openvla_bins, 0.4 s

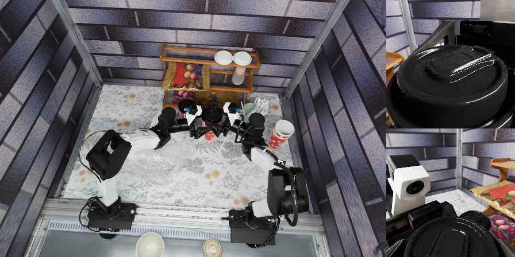R 84 -54 888, -87 -42 24, 48 -73 48, 90. L 65 -31 921, 98 -14 15, 20 83 -52, 77. Camera 1002, 2 -53 -85

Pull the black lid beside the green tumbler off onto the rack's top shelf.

129 123 116 142 126 128 235 125 134 134 122 124 129 201
